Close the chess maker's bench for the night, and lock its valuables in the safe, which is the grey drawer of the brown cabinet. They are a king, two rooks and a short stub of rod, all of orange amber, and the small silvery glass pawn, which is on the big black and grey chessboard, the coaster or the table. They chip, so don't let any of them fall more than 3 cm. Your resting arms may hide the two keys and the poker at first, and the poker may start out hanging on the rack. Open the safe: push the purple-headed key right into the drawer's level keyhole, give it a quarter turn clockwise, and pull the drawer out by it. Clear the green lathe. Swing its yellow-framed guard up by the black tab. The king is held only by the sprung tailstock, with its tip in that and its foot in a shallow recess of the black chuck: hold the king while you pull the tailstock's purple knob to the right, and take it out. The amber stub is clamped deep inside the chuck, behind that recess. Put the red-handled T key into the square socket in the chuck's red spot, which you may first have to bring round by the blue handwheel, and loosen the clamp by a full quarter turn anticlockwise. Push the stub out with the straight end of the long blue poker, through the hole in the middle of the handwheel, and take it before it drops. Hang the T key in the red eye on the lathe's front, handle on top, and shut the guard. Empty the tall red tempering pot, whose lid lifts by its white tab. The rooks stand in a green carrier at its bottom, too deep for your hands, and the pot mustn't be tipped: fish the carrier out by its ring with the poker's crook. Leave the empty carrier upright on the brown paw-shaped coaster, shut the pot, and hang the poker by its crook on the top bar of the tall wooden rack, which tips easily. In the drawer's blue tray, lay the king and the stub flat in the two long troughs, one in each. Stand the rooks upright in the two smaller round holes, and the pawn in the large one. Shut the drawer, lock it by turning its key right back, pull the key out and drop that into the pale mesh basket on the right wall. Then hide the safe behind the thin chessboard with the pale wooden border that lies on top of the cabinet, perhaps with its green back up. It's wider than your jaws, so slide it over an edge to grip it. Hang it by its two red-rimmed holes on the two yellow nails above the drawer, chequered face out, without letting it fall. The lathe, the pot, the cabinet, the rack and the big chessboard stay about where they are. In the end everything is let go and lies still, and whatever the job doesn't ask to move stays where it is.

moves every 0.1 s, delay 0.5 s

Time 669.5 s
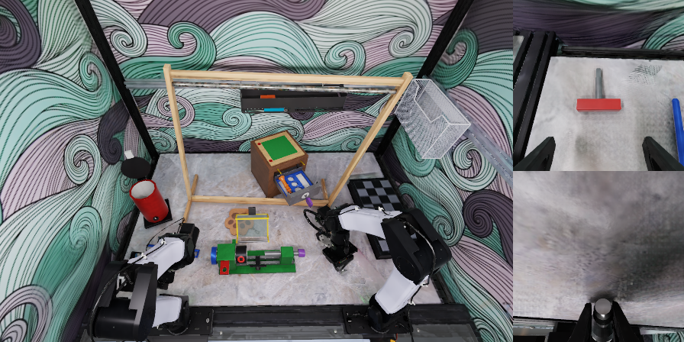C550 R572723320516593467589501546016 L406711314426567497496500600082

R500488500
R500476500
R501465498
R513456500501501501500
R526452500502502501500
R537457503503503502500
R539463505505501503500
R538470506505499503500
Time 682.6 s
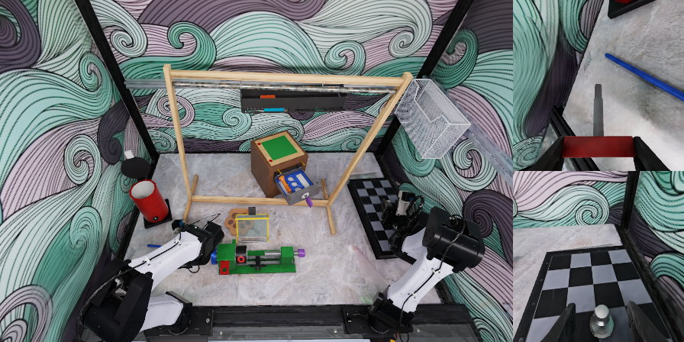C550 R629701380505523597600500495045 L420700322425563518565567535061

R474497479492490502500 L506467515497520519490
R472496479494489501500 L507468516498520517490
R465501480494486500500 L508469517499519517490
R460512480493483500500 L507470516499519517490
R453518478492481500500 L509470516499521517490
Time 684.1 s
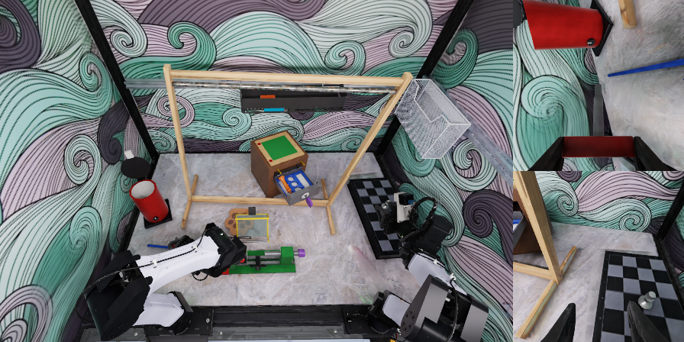C550 R605683362477528593597496525045 L433687325425550543542586472061

R479507491498491501500 L507479516505512509490
R481506492498491501500 L507479515506512509490
R482506492498492501500 L506479515506511508490
R483505492499492500500 L507480515506511508490
R482504492499492500500 L507480516507511508490
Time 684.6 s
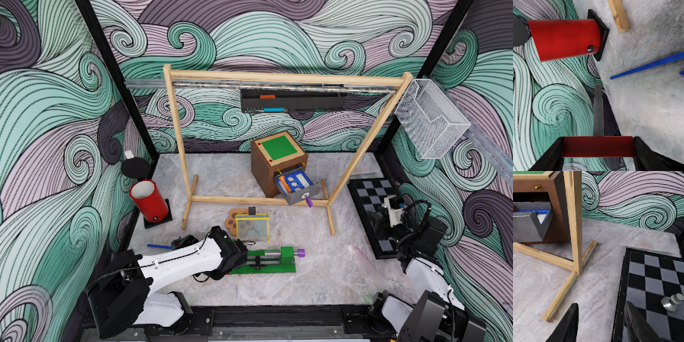C550 R598684359468532589594497535040 L435686325426549546536587465061

R486504494499493500500 L506480516507511507490
R488505495499494501500 L505480515508510507490
R491504496499495501500 L505481515508509506490
R491503496500495501500 L505481515508509505490
R491503497500495500500 L504481515508508505490
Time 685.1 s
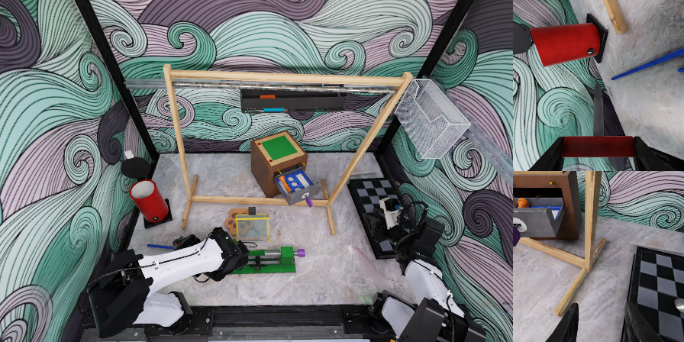C550 R594685357463533587592497540040 L436685325427548548532587461061

R492503497500495500500 L504482514508508505490
R493503497500496500500 L503485511507506504490
R495503498 L501488509506505504490
R497502499 L501492507505503503490
L500495504503502502490
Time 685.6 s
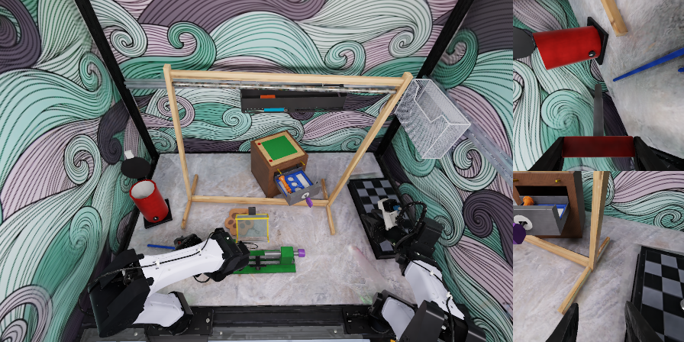C550 R592685356461534586591498542040 L437684326428547550529587460061

L500498502
hold
hold
R487501494499495500500 L504500500498504502490
R473501487498490499500 L509499500495508504490
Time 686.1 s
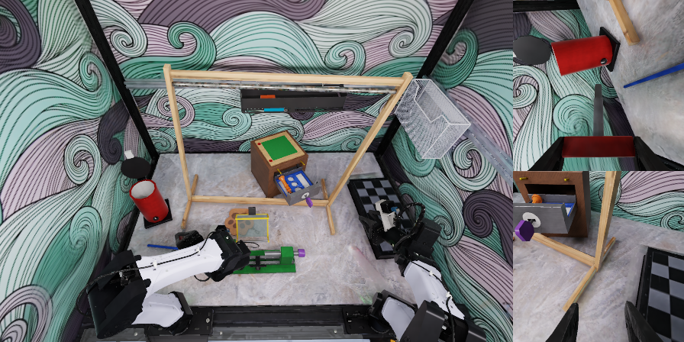C550 R590686355458533584589498545040 L437680329429541557523590463061

R462502481497485499500 L513499501493511506490
R472502485498489499500 L509499500494508505490
R472505484496489499500 L509499500494509506490
R468506482496488499500 L510500500493510507490
R461505479496485498500 L513500500492513509490
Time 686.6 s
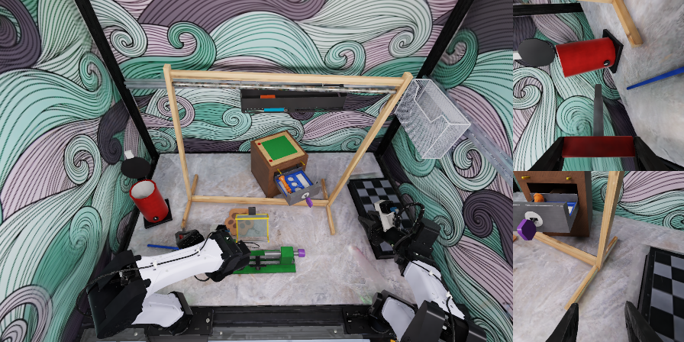C550 R588686354456534583588498548040 L438680329430540559521591463061

R474504484497490499500 L509500500494509506490
R476506485496491498500 L510500500494509507490
R473506484496490498500 L511500500494510507490
R464506481496487497500 L515500500493512508490
R477505488496493497500 L511501500494509506490
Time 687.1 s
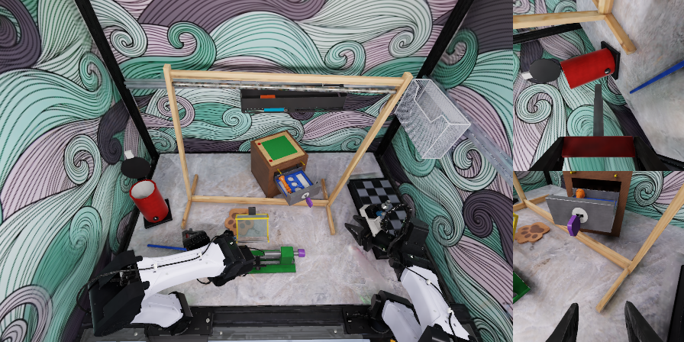C550 R574686348441536572577498564040 L442679329435539565508589454061

R478505489496494497500 L511501499495509507490
R476504489496493497500 L512502499494510508490
R467503485497489498500 L515502498494512509490
R479502492497494498500 L511502499495509507490
R493500501 L514502498494511509490
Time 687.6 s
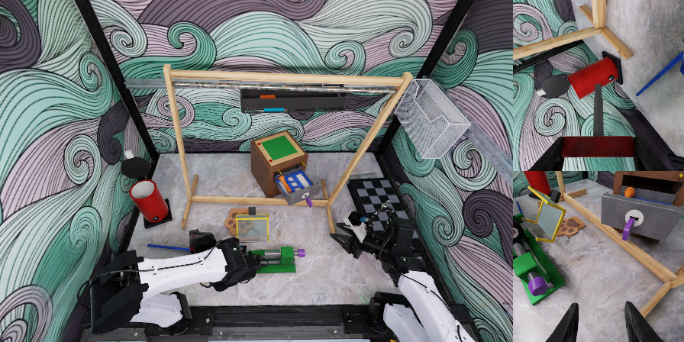C550 R559687340427539556561499579040 L447679329441539571493585448061

R503498507500505499500 L517502497493514512490
R504496508501505499500 L522502496492518515490
R504495507502504499500 L523502495492519516490
R503495507502504500500 L523502494492520517490
R503494506502503500500 L524502494493520518490
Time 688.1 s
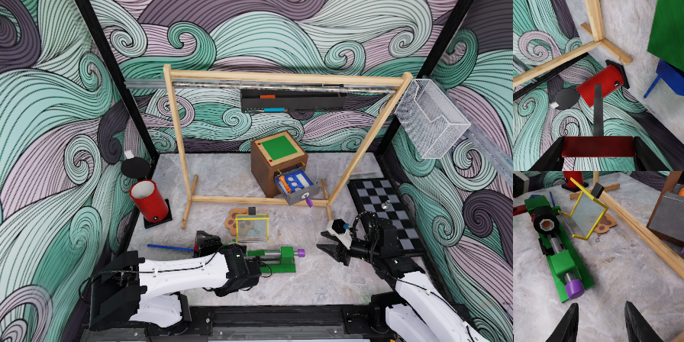C550 R548689333420543541546501589040 L451678328447538576478580445061

R502495505502502500500 L523502493493519518490
R501495504 L523503492494519518490
R501495504 L523503491494519518490
R500495503 L523503490495519518490
R500496502 L523503489496519519490
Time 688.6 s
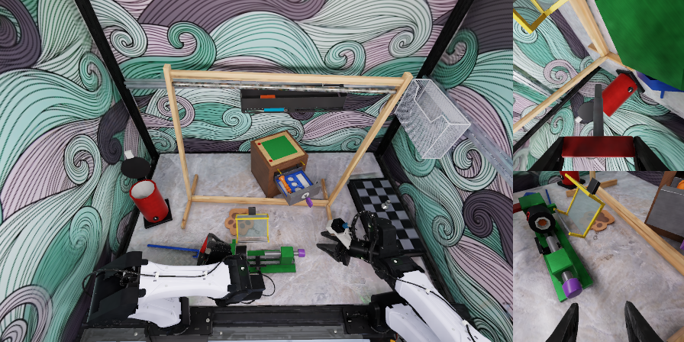C550 R548689334421544543549502587040 L459678326460536584450569447061

L523503488497519519490
L522503487497519519490
L521503487498519519490
L521503486498519519490
L521503485499519520490
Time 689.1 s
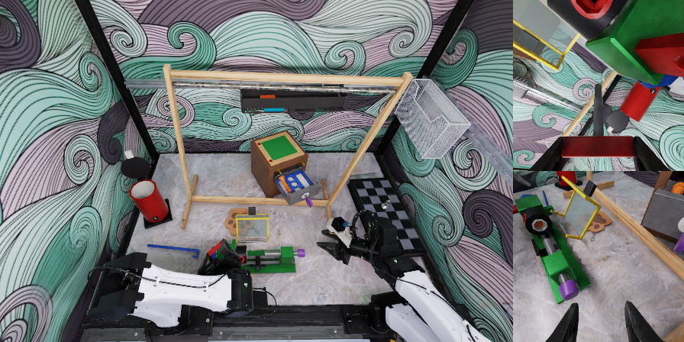C550 R549688335422544545550500587040 L467678322476534591424551460061

L520503484500519520490
L519503483501519520490
L518507484501517520490
L517510487502514520490
L513510491501509515490
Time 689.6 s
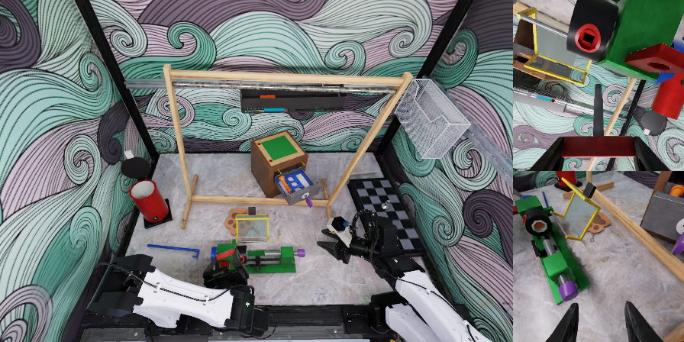C550 R548688335422544545550500587040 L476677317493532594406530482061

L508512497500503510490
L504513502499498505490
L502514504499495503490
L501514505499494501490
L501513505499494500490
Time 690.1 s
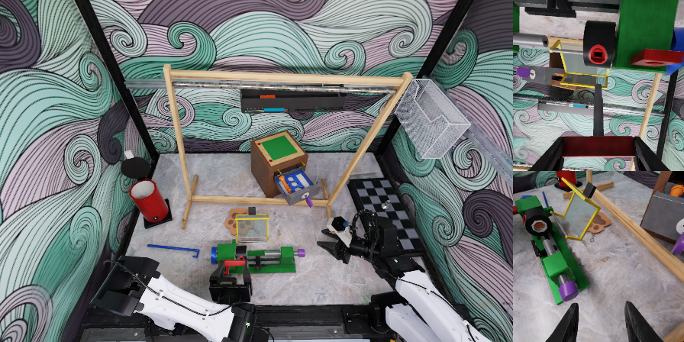C550 R548688335422544545550500587040 L482678311507530595400506505061

L501513504499494500490
L500513504499493499490
L500511503498494498490
L499508502498496498490
L499506501498497498490
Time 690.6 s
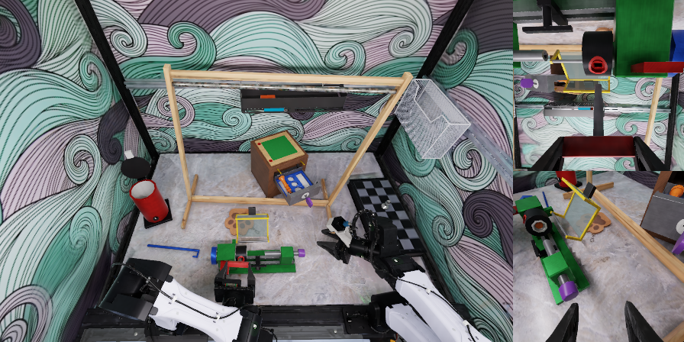C550 R548688335422544545550500587040 L484682311504530595400498505061

L499506501498497498490
L499506501498497498490
L499506501498497499490
L499505500498498499490
L499505500
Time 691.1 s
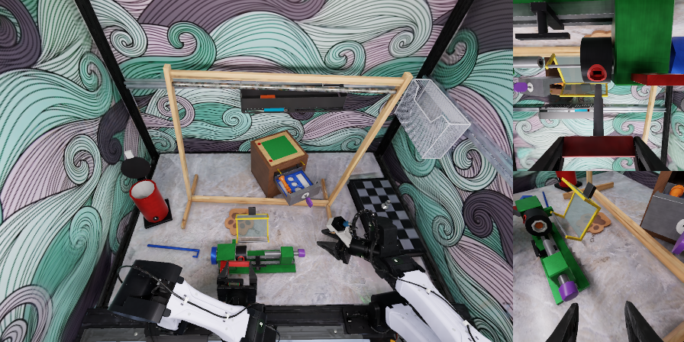C550 R548688335422544545550500587040 L484684312500529596400498501061

L499504499
L498503500
L498502500
hold
hold
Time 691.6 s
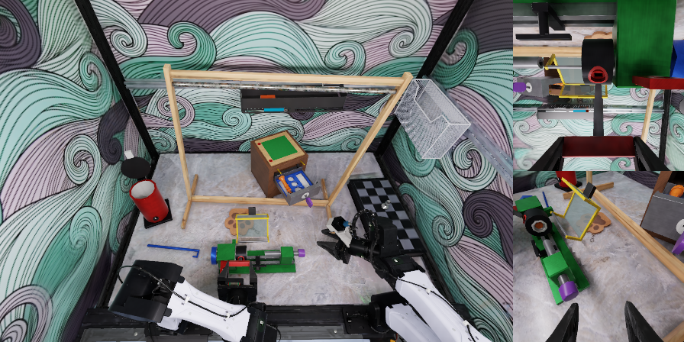C550 R548688335422544545550500587040 L484684313500530595400499500061

hold
hold
L500501502498499501490
L500503503495498502490
L501502503496499501490
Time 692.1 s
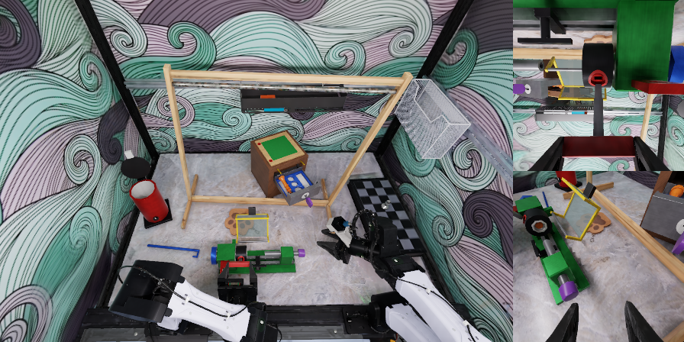C550 R548688335422544545550500587040 L484685313499531595400500499061

L502500500497500500490
L502498500
L502498499
L502497499
L502497499
L502497500
L501498500
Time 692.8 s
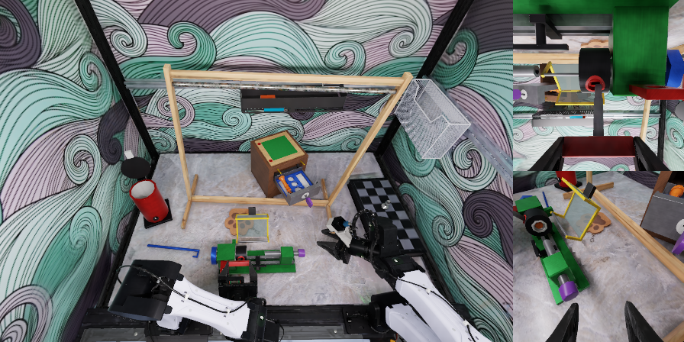C550 R548688335422544545550500587040 L484686314496534594400498497061

hold
L501503502
L501505503
L501507504
L500508504
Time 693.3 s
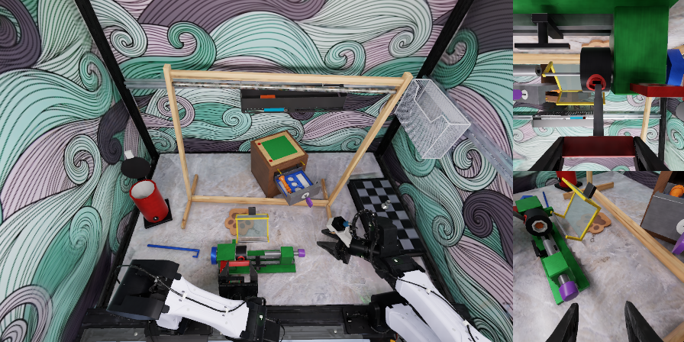C550 R548688335422544545550500587040 L484686313497535594400498497061

L499509505
L498509505
L499507504
L499504503
L499503502
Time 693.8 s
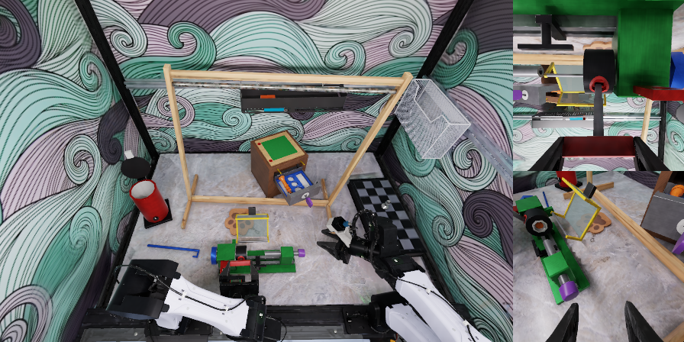C550 R548688335422544545550500587040 L485687314497536593400500497061

L499502502
L499502501
L499502501
L499501501
hold
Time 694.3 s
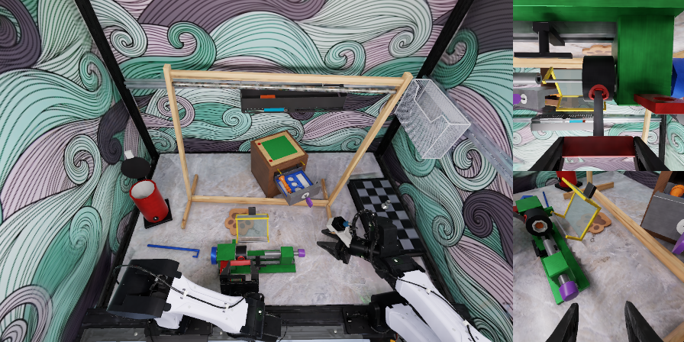C550 R548688335422544545550500587040 L485689315496536593400499497061

hold
hold
hold
L499501501499501501490
L498502502
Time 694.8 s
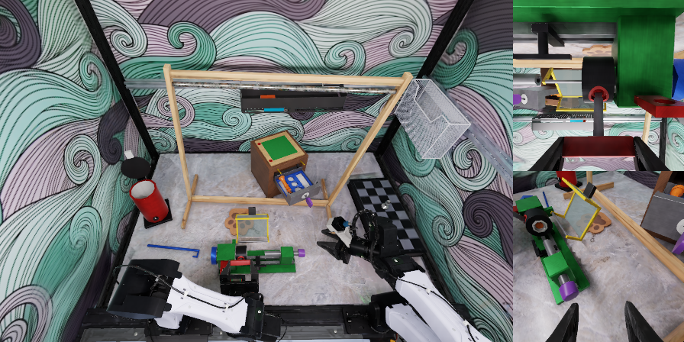C550 R548688335422544545550500587040 L484689315497535594400499497061

L498502502
L499502502
L499502502499500501514
L499502502499499500508
L499502502499499500505
hold
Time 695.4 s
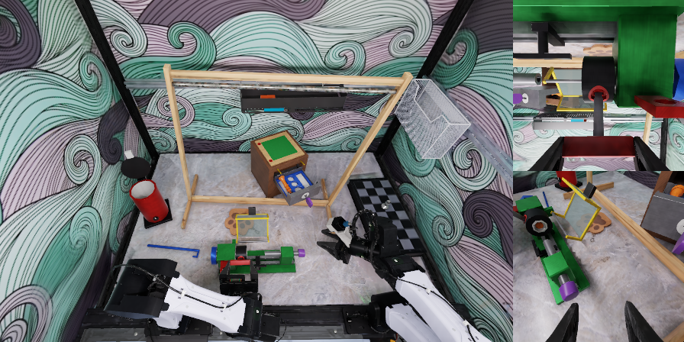C550 R548688335422544545550500587040 L484689315498535594400499498061

hold
hold
hold
L500499499492500499500
L500498498485499499500
